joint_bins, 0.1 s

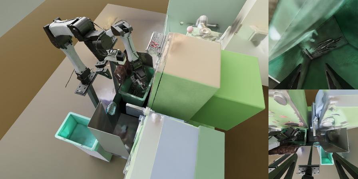R joints -14 77 99 -84 -5 -13, 276 -261 605, 47 -1 -88, -1 -100 1, 92. L joints -37 138 81 -32 -11 5, 346 -3 181, 14 15 -98, -65 -73 -21, 59. Camera 534 -695 1200, -17 50 -85, 95 31 -1

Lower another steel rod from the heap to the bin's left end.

128 128 128 128 128 128 255 128 129 135 121 130 135 165
